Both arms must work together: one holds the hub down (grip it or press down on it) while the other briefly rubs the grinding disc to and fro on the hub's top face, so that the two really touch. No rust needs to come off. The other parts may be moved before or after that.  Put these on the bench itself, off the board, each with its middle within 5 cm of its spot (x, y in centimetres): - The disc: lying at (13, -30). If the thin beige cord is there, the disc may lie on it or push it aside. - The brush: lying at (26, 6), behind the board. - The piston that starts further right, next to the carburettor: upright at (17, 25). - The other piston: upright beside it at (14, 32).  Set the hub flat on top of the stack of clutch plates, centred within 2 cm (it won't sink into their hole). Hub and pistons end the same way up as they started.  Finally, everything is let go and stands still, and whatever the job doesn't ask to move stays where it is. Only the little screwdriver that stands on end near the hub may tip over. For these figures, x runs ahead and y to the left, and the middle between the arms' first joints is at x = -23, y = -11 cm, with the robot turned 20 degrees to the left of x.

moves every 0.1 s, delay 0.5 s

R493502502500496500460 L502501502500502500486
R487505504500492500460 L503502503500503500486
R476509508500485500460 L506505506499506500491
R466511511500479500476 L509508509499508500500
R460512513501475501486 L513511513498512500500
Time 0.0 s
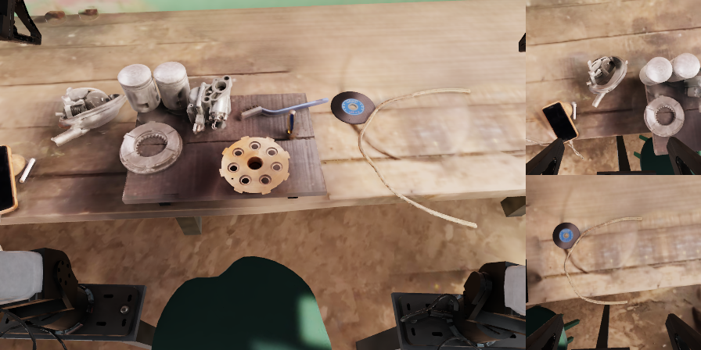C557 R591563338504587549600498496094 L413564344502588548600500496095

R458512515501474501500 L516512515498514500500
R458513515501473501500 L517511516499515500500
R457513516501472501500 L518511516499516500500
R457513515501472501500 L518510516499516500500
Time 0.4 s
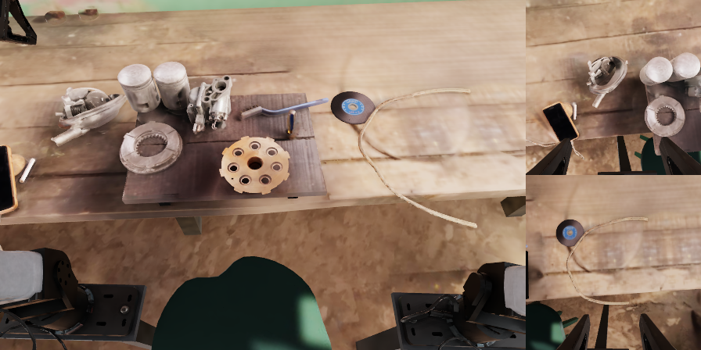C557 R587565340500588548600498503041 L413565344502588547600500495081

R457513514501472502500 L518510516499517500500
R456513513501472502500 L518510516499517500500
R456513513501472502500 L518509516499517500500
R456512512501472502500 L519508516500517499500
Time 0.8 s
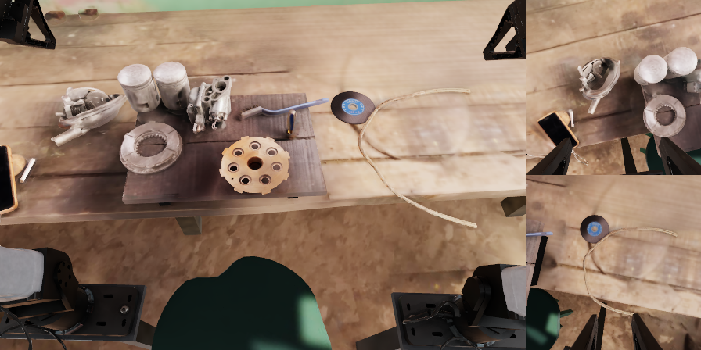C557 R575570344488588546596498529033 L417569348507589544599501483080

R456512512501472502500 L519507516500517499500
R456510513502472502500 L519505517501517499500
R455506513503471503500 L520504517501517499500
R455504513503471503500 L520504517501517499500
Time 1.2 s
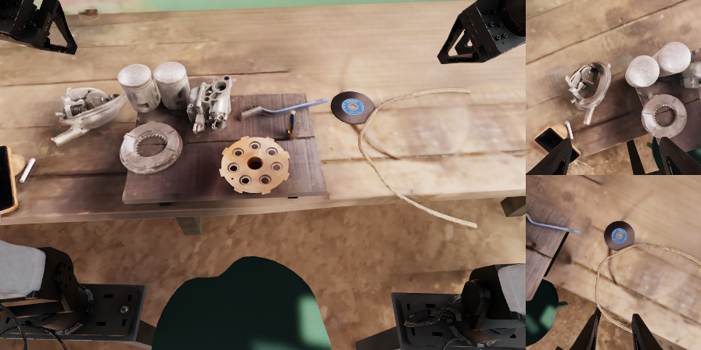C557 R563575349476588540585499553033 L421573352512591540595501468080

R455505512503471504500 L520504516501517499500
R455506511502471503500 L519504515501517499500
R456508510501471503500 L519505515500517499500
R457509508501471503500 L518506514500516499500
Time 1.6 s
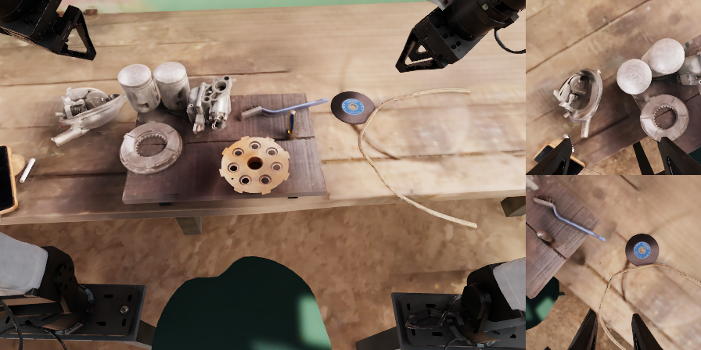C557 R548582354465589529565500576033 L427578357518592534588501453080

R459512503499471503500 L518508513500516499500
R462516498498471503500 L518510510499515498500
R463519496498470502500 L518511510500514498500
R469522492497472502500 L516511509500512498500
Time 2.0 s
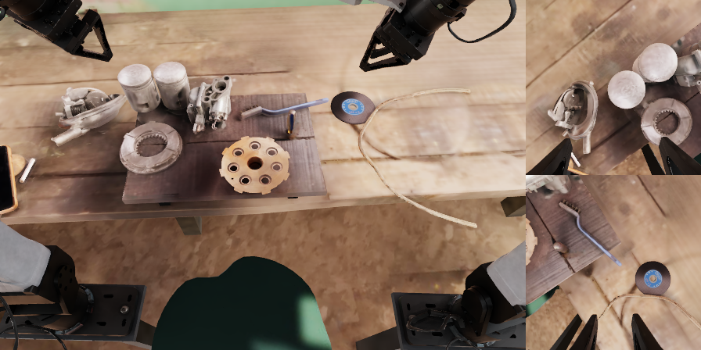C557 R535585360458588520542499591033 L431581362522593530580501440080

R474522489497476502500 L514510508501509498500
R480519487497480502500 L512509505500507498500
R486511489497485503500 L510508503500506497500
R488509490497488503500 L509509501498505497500
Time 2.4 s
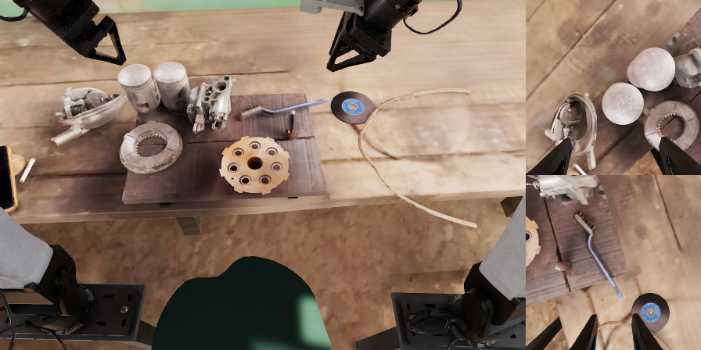C557 R525590364453588511519498598033 L434586365524594525573500431080

R490509491497490503500 L508509500498504497500
R490509490497490502500 L508509499498504498500
R490509490496491502500 L508508499498504498500
R490510490496492502500 L508507499498504498500
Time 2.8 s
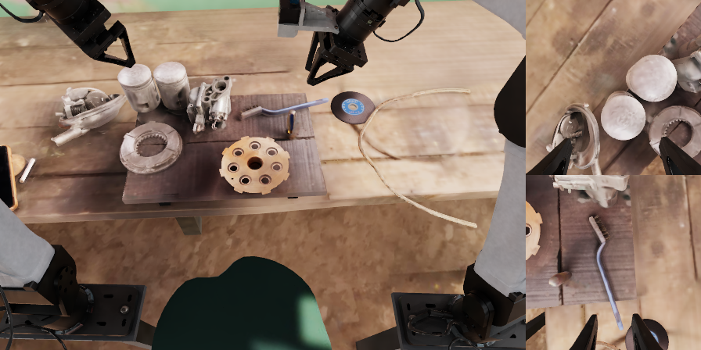C557 R517598364452588500498498600033 L437588367525593525567502426080

R492508491496494502500 L507506499498503497500
R492506491496494502500 L507507498497503497500
R492508490496494502500 L508508498497503497500
R493509491495494502500 L508508498497503498500
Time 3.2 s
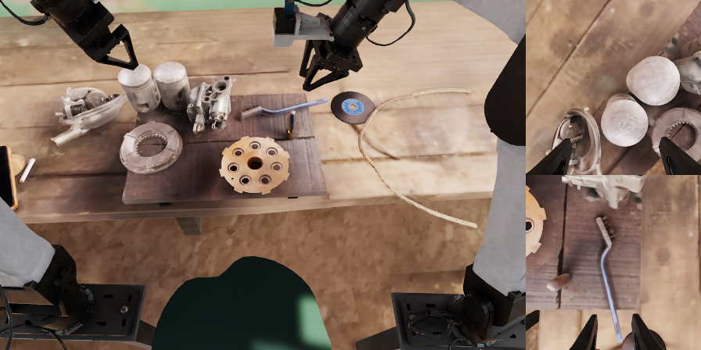C557 R515601363452588496488498599033 L438590368526593525565502424080

R494507491495495502500 L507507497497502498500
R495505491495496501500 L507505497497502498500
R496503492496497502500 L506505497498502497500
R496501492496498502500 L505504497498502497500
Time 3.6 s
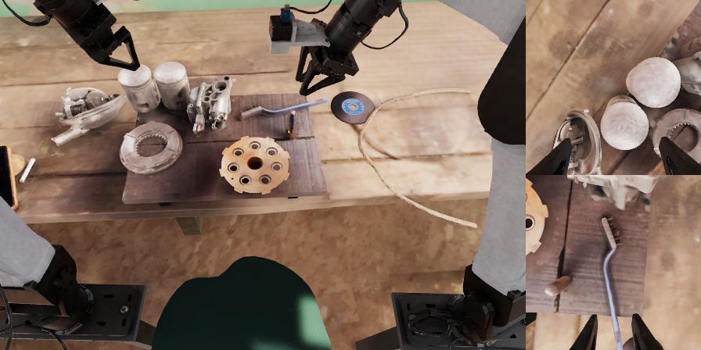C557 R514602363452588495484498599033 L438590369526593525564502424080

R496501492496498502500 L505504497498502498500
R496501491495498502500 L505503497498502498500
R497501491495498501500 L505502497498502498500
R497501491495498501500 L505503497498501498500
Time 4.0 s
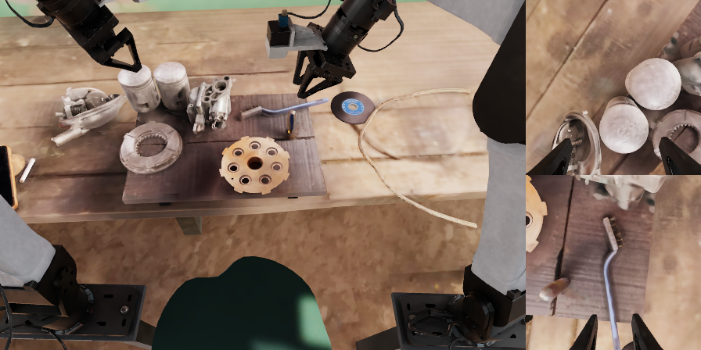C557 R514604363452588493481497598033 L439591369526593524564502423080

R497501491495498501500 L505502497498501497500
R497501491495498501500 L505502497498501497500
R497502491495498501500 L505502497497502498500
R497501492496499501500 L505503497497502498500
R497500494497499501500 L505503497497501497500
R498499495 L505502496498501497500
R499499496 L505501496498501497500
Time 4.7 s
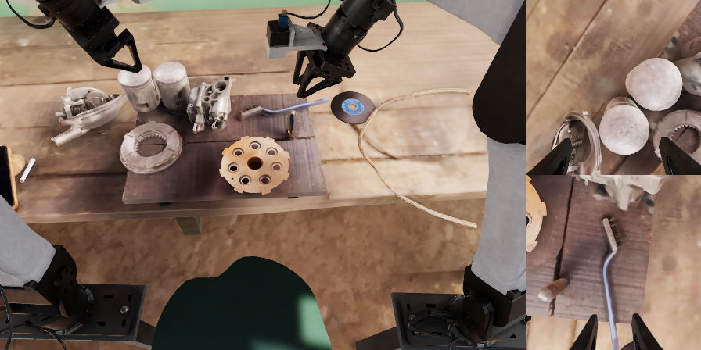C557 R513604363452588493481497598033 L439592369527593524564502423080

R499499496 L505501496498501498500
R499499496 L505501496498501497500
R499499497 L505501496498501497500
R499499497 L505501496498502498500
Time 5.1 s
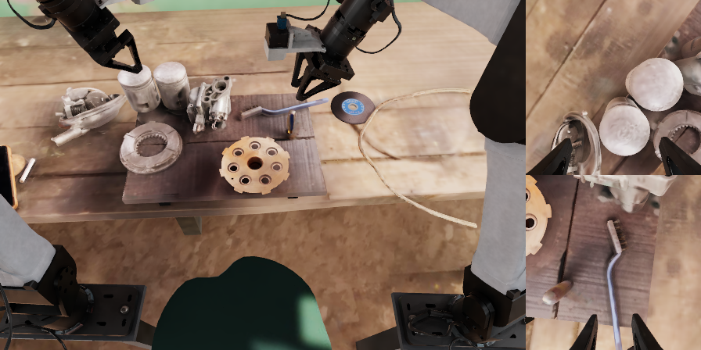C557 R513605362452587491480499598033 L439592369527593524564501423080

R499499497 L505501496498502498500
R499499497 L505501496498501497500
R499500497 L505501496498501497500
R499500497 L505501496498501497500
R499500498 L505501496498501497500
L505501496498501497500
L505501496498501498500
L503501497
L502501497
L502501497
L502501497
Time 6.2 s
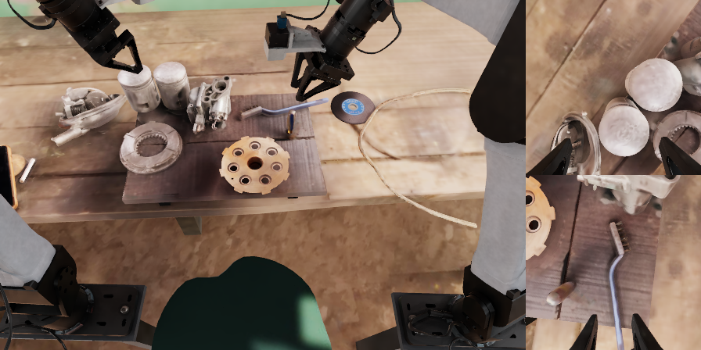C557 R513604361452587490480500598033 L439592369527593524563501423080

L502501497
L502501497
L501501498
hold
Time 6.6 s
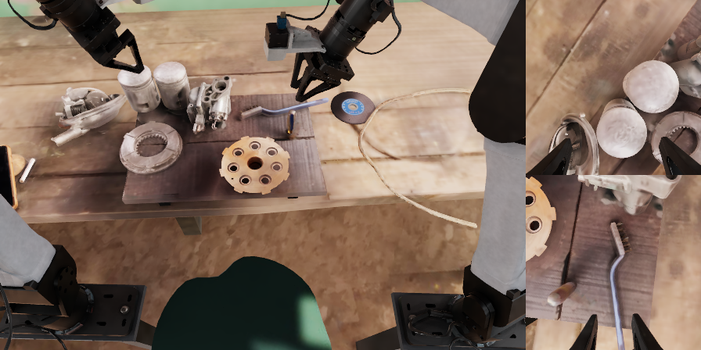C557 R512604361451587489480501598033 L439592369528593523563500423080

hold
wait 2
R498508500 L501509500
R495516501 L501517500
R495517501 L501517500
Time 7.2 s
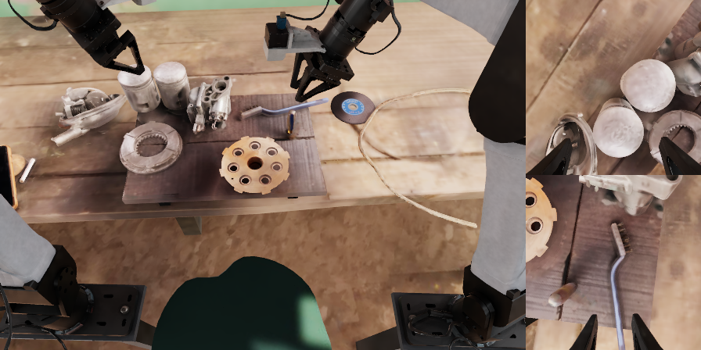C557 R512604361451587489480501598033 L440592368529593522563499422080

R496519501 L501514502
R498517502 L502509505504500500500
R499516502 L502509505504500500500
R499515502 L501506504504500500500
R499513502 L501504505505500500500
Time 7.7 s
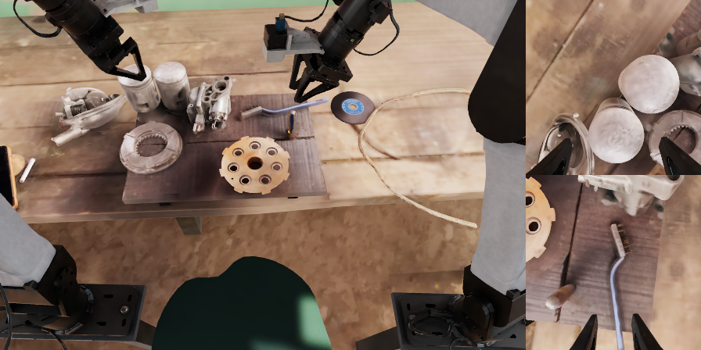C557 R511606361451587489479501598033 L440597366529594518563496422080

R499511501 L500502504505500500500
R500512500 L500501504504500500500
R500513500 L501500503504500500500
R500513500 L501501503504500500500
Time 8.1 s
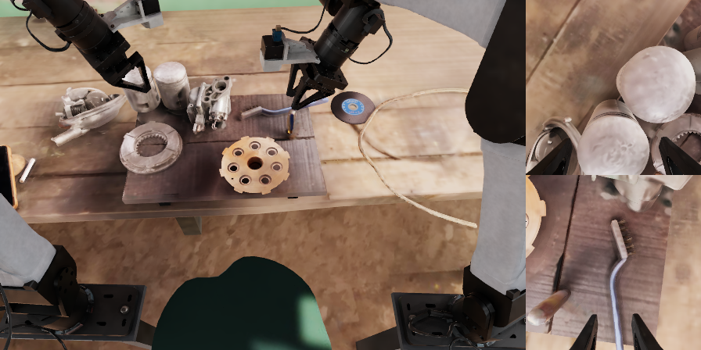C557 R511610361451587489478501598033 L440602366529594518562496422080

R500510501 L501500502504500500500
R500509500 L500497502504499500500
R501507500 L500494503504499500500
R501507499 L500493502504499500500
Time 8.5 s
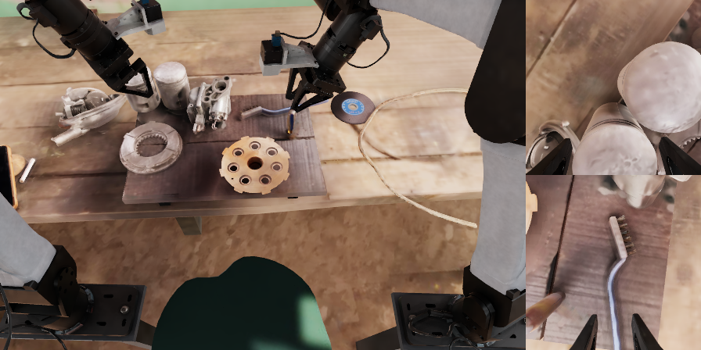C557 R511612361451587489478500598033 L440604367529594518562496422080

R501506499 L500493502504499500500
R501506499 L500493502504499500500
R501506499 L500494501503499500500
R501506499 L500493501503499500500
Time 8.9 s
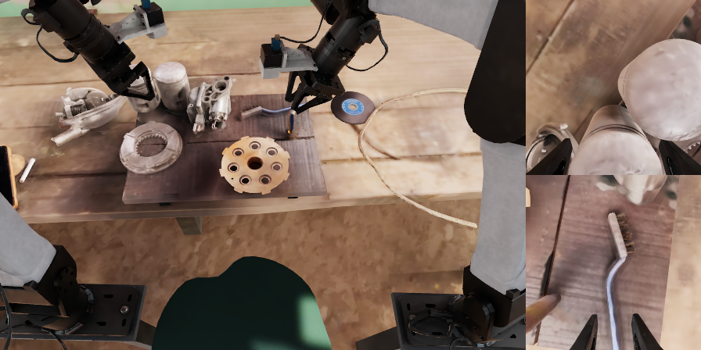C557 R511614361451587489478500598033 L441606367529594518562496422080

R501506499 L500493501503499500500
R501506499 L500493501503499500500
R501505499 L500493501503499500500
R501502500 L500493501503499500500
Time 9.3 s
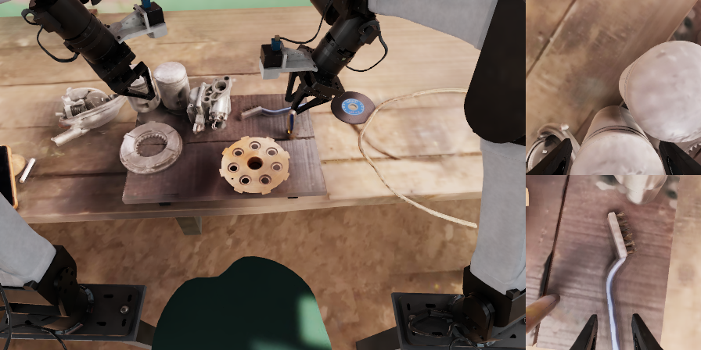C557 R510614361451587490478500598033 L441606367529594519562497422080

R501502500 L500493501503500500500
R501502500 L500494501
R501502500 L499496500
R501502500 L499498500
R501502500
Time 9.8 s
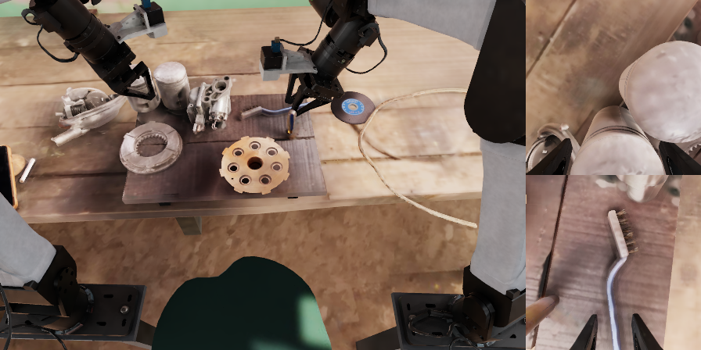C557 R510614361451586489479500598033 L441606367529594519562497422080

R501502500 L499498500
R501502500 L499498500
R501502500 L500498500
R501502499
